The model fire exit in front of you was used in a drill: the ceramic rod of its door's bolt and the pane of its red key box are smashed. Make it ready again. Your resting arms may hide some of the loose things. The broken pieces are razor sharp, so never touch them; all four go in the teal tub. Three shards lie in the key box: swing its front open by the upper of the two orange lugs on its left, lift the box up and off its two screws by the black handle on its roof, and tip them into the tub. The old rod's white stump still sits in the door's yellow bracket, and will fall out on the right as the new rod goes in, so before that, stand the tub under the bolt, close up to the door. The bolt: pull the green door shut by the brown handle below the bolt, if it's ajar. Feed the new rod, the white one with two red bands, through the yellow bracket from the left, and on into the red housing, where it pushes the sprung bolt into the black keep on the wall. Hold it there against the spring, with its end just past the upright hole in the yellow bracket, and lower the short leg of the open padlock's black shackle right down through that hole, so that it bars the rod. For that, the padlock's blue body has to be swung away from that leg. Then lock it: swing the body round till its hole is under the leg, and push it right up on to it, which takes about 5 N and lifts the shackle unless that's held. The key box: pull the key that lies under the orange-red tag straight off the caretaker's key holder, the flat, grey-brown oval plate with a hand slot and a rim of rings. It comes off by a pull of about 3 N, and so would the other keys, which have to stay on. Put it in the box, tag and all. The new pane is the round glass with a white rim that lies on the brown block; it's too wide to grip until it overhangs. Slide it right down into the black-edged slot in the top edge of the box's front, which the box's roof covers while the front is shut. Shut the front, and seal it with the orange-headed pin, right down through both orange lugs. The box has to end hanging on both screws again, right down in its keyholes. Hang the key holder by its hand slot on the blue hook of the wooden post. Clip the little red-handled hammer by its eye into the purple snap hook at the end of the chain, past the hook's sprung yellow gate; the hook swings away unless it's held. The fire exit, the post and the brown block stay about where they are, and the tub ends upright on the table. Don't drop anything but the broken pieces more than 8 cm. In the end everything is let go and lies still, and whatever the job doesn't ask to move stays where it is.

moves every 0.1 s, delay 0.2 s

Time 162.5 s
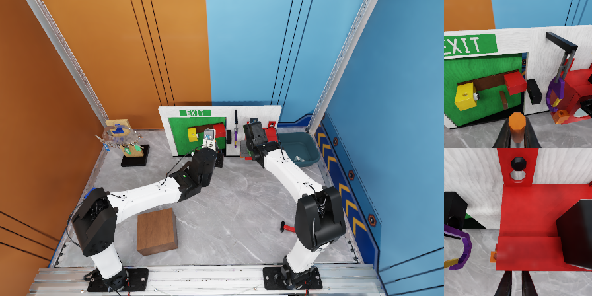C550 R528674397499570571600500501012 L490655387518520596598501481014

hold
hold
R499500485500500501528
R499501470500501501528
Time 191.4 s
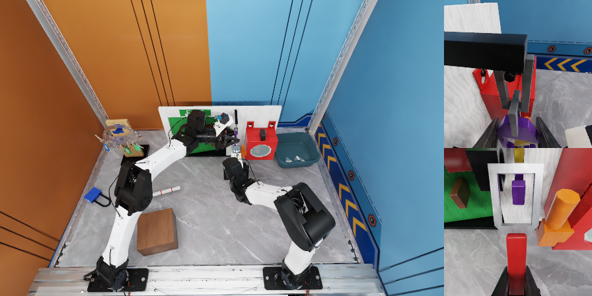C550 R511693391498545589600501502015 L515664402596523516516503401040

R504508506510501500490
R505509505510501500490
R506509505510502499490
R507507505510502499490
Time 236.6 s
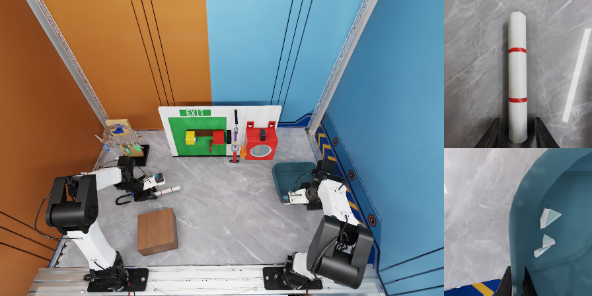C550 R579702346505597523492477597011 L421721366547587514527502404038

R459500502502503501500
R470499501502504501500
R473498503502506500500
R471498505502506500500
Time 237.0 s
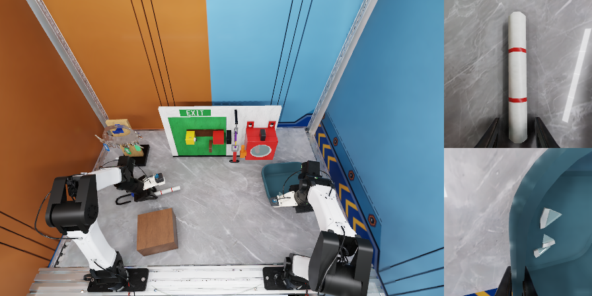C550 R567702345504597524490476597011 L421721366547587514527502404038

R461499506502505500500
R471499505502505500500
R472499506502507500500
R470499506502507500500
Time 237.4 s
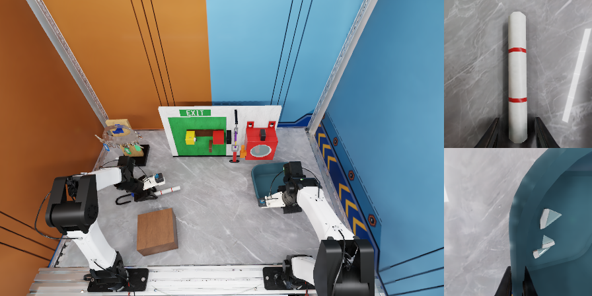C550 R556702345503597524489477597011 L421721366547587514527502404038

R461499507502506499500
R470499508502505500500
R471497511502507500500
R468494514504508500500
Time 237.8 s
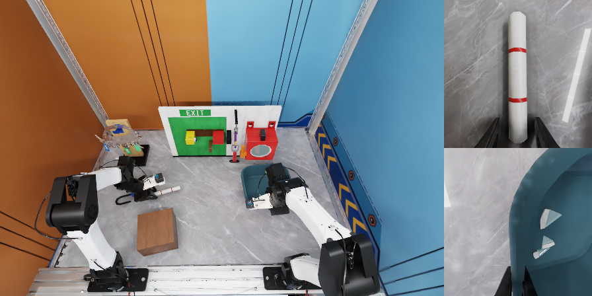C550 R545703343503597522489478597011 L421721366547587514527502404038

R459493516504506500500
R467494514504505501500
R468494514504506501500
R465494513504506500500
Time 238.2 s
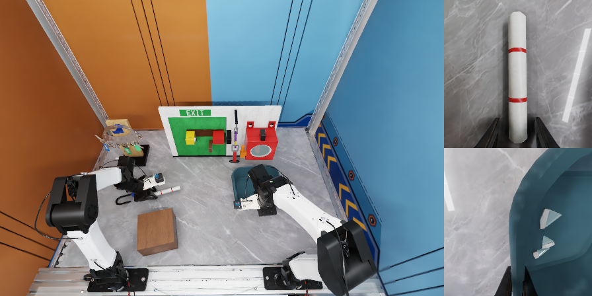C550 R534703343504598522491479597011 L421721366547587514527502404038

R456494514504505500500
R465495513504505500500
R467495513504506500500
R465496512504506500500
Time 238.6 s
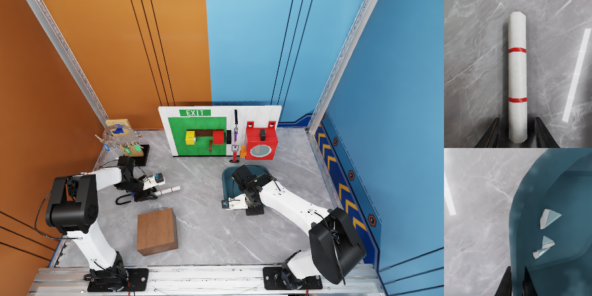C550 R522703343504598522492479597011 L421721366547587514527502404038

R456496513504505500500
R464496511504504501500
R464496511504505500500
R463496511504505500500
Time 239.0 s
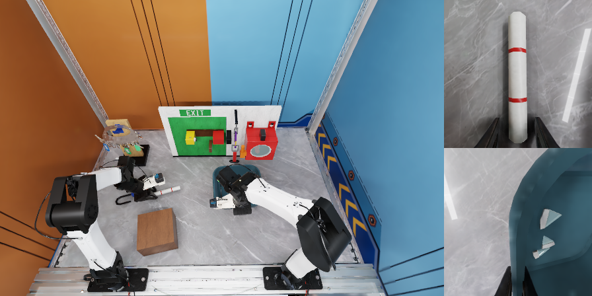C550 R512703343504597522493478597011 L421721366547587514527502404038

R455497512504504499500
R464498510504503500500
R465498509503504500500
R464498509503504499500
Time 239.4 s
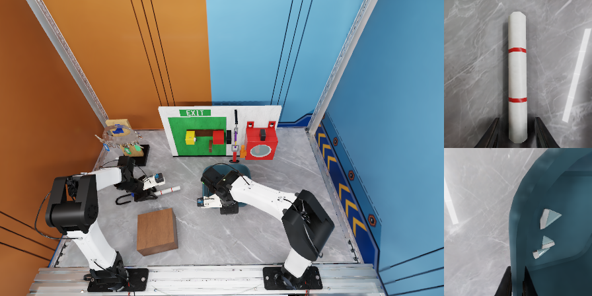C550 R499702344504597522494478597011 L421721366547587514527502404038

R455498510503504499500
R463499508504503500500
R466499511503503500500
R466499516503504499500
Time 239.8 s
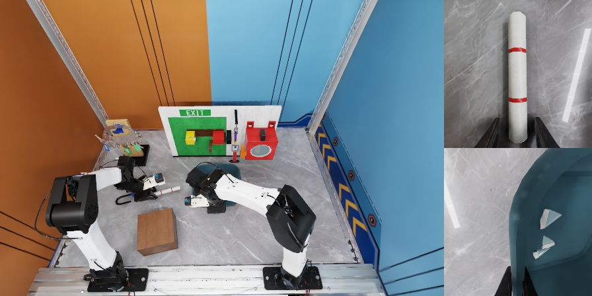C550 R488702344504597523495478597011 L421721366547587514527502404038

R461500520503504499500
R468502530504503499500
R480504537503502499500
R491503537503502498500
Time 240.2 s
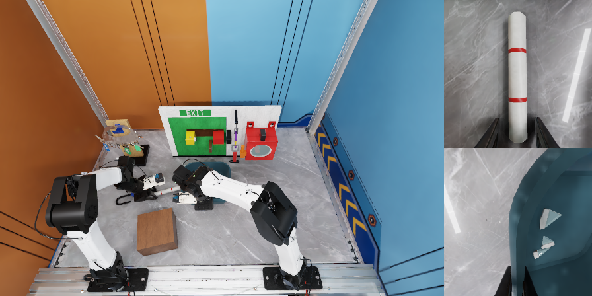C550 R477702350503597523497477597011 L421721366547587514527502404038

R497504541503501498500
R499504540502500498500
R498504538502499498500
R497504528502498498500
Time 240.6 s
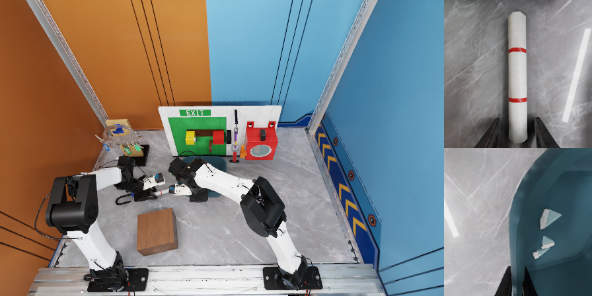C550 R476702360504597523501477597011 L421721366547587514527502404038

R498507522502498498500
R498510518502498498500
R496511519502498498500
R496510519502498499500
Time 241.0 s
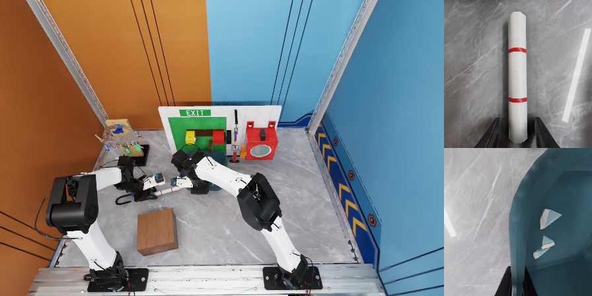C550 R476704365505597523500477597011 L421721366547587514527502404038

R496510517503499500500
R496510513503499500500
R494511511503499500500
R494514510503499500500
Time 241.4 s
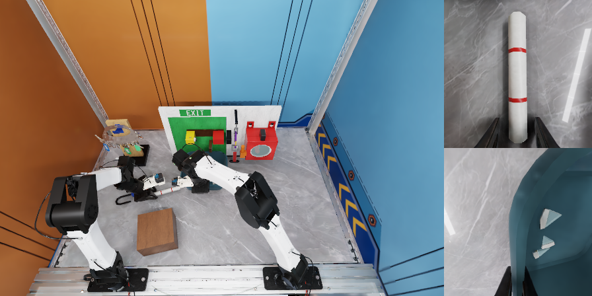C550 R477705367506597522499478597011 L421721366547587514527502404038

R495516509
R496516508
R497514508
R496512508
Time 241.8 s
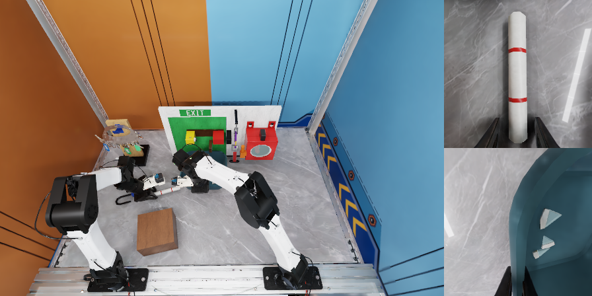C550 R476706367505597523500477597011 L421721366547587514527502404038

R497511508
R497511508
R497511508
R498509507
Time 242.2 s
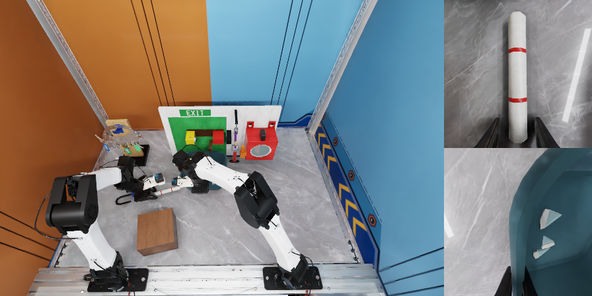C550 R476708368505597523499477597011 L421721366547587514527502404038

R499505506
R499501503
R499500502
R499500501
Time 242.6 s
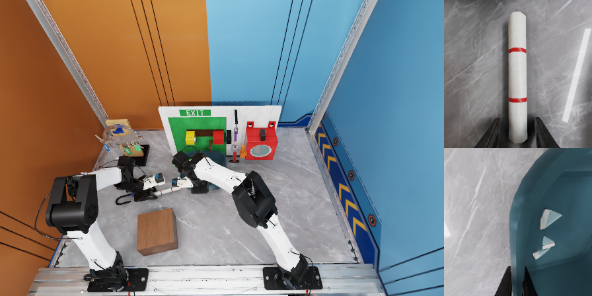C550 R476709369506597525498475597011 L421721366547587514527502404038

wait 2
R499500501500500500529 L499501499500499500462
R499500501500500500529 L499501499500499500462
R499500500500500500519 L500501496498499500482
R501498499 L501502494497499500483
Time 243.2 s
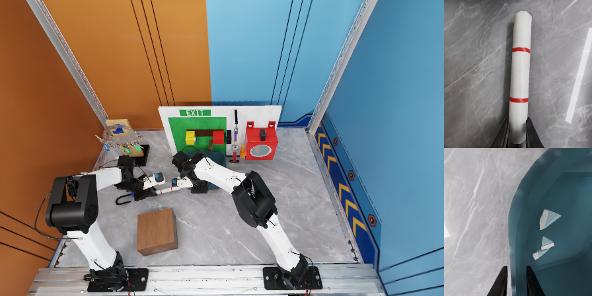C550 R475710369506597525498475597039 L421721368546587517527504404018

R501497498 L500502494497500500483
R501498498 L500501494497500500490
R501498498 L500501494497500500490
R501498498 L500502494497500500490
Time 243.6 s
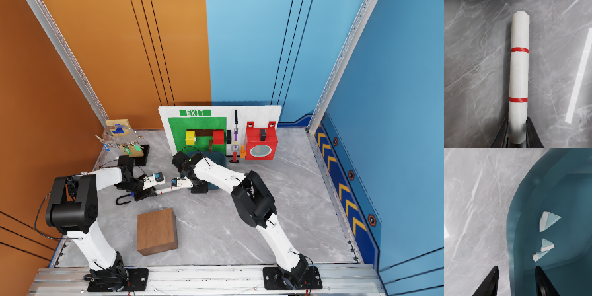C550 R475710370506597525498475597040 L421721368546587517527504404018

R499486494 L501501494
R498474490 L501502493497500500490
R496456487501501501500 L496489492497500500490
R496442484502503502500 L491477492
R497449485505507505500 L484464493
R500459489507512508500 L479452498502501500490
R503471493507514508500 L479446506507501499490
